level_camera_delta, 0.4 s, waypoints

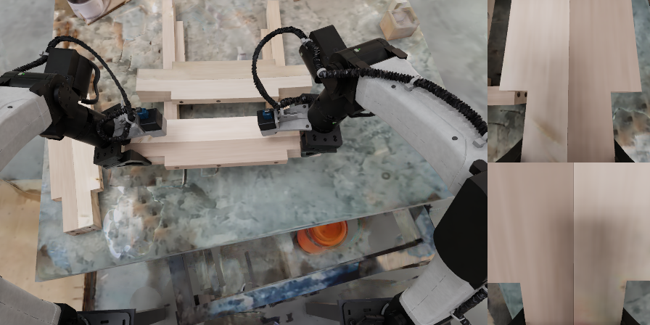R 137 619 290, -17 98 -1, -6 0 100, 56. L -177 623 270, 57 82 4, 6 0 -100, 56. Camera 723, 2 93 36, 100 -3 0

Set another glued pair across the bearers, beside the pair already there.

R501520527499502498489 L502520531498502497488
